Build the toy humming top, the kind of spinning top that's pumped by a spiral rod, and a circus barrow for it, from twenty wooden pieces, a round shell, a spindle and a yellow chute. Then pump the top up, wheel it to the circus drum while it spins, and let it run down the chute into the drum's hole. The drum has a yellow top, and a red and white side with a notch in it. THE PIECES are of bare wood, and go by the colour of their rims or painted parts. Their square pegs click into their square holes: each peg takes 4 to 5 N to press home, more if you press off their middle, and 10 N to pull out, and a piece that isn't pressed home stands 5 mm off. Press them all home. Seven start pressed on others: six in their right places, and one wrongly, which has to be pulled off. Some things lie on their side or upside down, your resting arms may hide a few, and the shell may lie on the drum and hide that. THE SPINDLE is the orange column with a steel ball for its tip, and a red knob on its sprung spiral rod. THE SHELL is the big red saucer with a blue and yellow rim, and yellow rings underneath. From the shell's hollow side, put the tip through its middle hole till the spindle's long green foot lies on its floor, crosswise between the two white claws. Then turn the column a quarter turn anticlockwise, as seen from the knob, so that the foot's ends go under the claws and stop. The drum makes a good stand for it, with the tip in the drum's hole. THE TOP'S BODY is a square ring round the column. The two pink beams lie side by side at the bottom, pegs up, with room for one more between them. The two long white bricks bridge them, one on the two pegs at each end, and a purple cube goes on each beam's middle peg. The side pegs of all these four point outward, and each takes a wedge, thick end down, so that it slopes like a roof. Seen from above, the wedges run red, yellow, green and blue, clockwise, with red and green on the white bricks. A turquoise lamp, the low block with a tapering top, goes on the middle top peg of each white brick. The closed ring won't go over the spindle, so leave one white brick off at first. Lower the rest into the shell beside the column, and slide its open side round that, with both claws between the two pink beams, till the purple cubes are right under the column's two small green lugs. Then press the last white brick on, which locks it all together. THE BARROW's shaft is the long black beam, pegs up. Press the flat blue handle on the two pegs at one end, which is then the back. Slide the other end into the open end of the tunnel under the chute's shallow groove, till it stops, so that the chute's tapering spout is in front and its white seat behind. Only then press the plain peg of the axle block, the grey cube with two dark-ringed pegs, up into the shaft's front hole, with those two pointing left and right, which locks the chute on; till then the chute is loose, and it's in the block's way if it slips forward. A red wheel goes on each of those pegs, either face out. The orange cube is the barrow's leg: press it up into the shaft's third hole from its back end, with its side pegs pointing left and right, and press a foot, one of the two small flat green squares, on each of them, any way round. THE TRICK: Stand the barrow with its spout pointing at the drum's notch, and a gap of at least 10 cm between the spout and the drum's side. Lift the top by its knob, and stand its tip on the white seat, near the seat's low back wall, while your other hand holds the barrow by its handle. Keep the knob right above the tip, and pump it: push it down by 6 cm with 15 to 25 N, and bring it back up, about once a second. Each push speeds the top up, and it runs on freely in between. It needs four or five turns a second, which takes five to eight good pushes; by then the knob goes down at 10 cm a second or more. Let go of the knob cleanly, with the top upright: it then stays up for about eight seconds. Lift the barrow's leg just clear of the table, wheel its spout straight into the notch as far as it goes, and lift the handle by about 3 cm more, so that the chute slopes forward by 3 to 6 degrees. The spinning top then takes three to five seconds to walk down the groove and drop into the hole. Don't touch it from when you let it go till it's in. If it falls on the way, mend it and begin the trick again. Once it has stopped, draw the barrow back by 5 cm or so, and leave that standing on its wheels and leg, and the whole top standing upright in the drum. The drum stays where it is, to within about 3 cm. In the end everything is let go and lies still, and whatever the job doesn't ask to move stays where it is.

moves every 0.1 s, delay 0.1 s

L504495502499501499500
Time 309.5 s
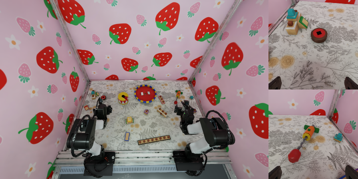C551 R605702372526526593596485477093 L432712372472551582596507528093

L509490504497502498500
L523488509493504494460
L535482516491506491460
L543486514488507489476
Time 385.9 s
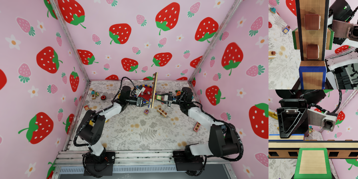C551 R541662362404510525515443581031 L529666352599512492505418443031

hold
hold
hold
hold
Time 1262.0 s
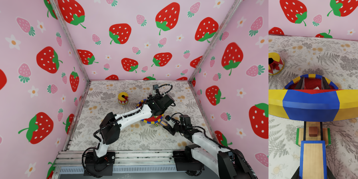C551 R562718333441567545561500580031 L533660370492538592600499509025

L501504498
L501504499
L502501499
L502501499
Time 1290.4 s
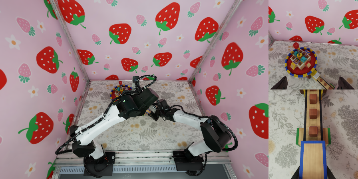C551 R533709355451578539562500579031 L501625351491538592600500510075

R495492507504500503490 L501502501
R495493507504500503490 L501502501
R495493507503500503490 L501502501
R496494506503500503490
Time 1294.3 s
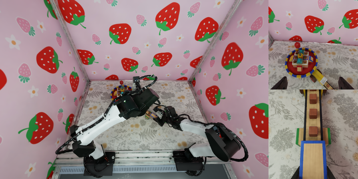C551 R544715348445570545563499578031 L501626351491538592600501509075

R504504492502498503490
R503502492502497502490
R502502494501498502490
R502503494
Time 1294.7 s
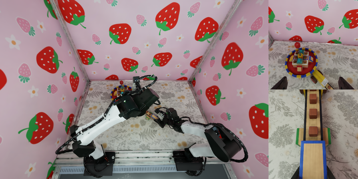C551 R545716347443568547563498578031 L501626351491538592600501509075

R502504493
R501505494
R501504494
R500503495
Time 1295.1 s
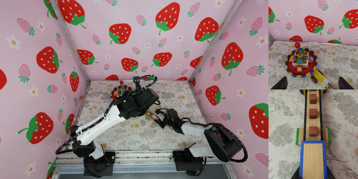C551 R545717346443567548563498578031 L501626351491538592600501509075

R500503495498498501490
R500503495498498500490
R500503495498498500490
R500502495498498500490
R500502495498498500490
R500502496
R500502496
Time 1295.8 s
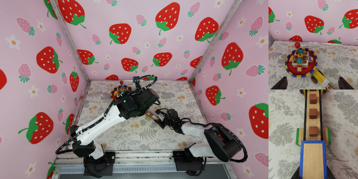C551 R545717346442566548563499578031 L501626351491538592600501509075

R500502496
R500502497
R500502497
R501502498
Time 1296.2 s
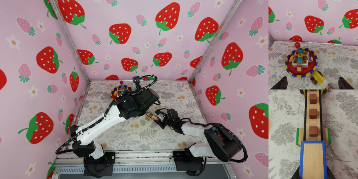C551 R545717345441566546562499579031 L501626351491538592600501509075

R501502499
R501502499
R501502499
R502502499
R502501500
hold
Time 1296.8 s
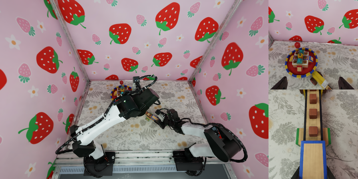C551 R545718345441567546561500579031 L501626351491538592600501509075

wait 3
R501501500500500500523
R501501500500500500523
R501501500500500500521
R502505498
R503507497497500498500
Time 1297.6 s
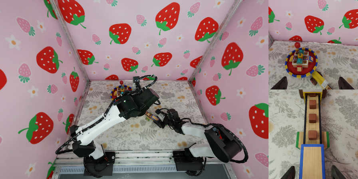C551 R544716346440565547561499579053 L501626351491538592600501509075

R503507497497500498500
R503507497497500498500
R503507497497500498500
R505502495497500498500
R506498494
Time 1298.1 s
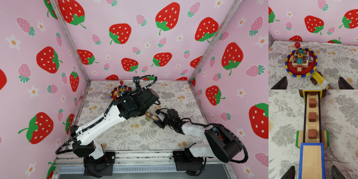C551 R545717345441566546561499579053 L501626351491538592600501509075

R509487492
R510477491
R512469489
R512467488
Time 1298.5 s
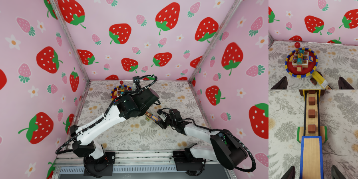C551 R548711343441566547562499579053 L501626351491538592600501509075

R511467488
R510469487497499499500
R507478488496499499500
R506484489496499499500
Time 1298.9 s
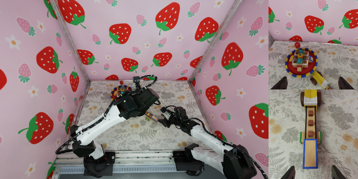C551 R551699342441564549562498578053 L501626351491538592600501509075

R503493491496499499500
R502496494497499499500
R500497497
R499495499
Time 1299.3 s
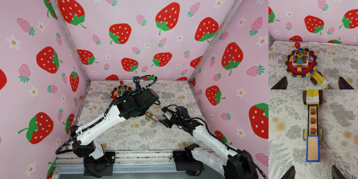C551 R552699339442567545561500579053 L501626351491538592600501509075

R499494501
R499493501
R499494501
R499496501
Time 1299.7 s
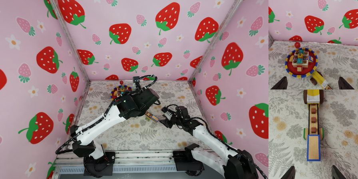C551 R552698339441567545561500579053 L501626351491538592600501509075

R500498500
hold
hold
hold
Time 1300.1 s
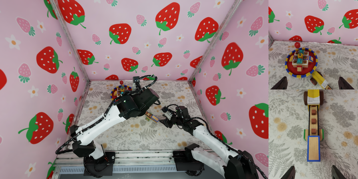C551 R552698339441567546561500579053 L501626351491538592600501509075

hold
hold
hold
hold
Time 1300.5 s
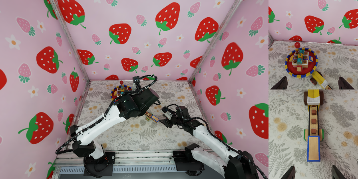C551 R552698339441567546561500579053 L501626351491538592600501509075

hold
hold
hold
hold
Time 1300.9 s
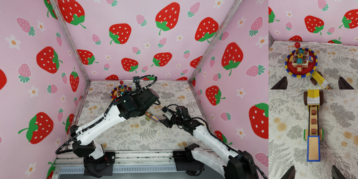C551 R552698339441567546561500579053 L501626351491538592600501509075

hold
hold
hold
hold
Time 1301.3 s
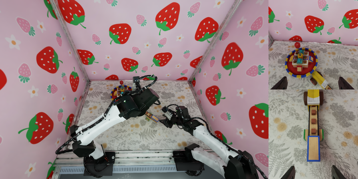C551 R552698339441567546561500579053 L501626351491538592600501509075

done
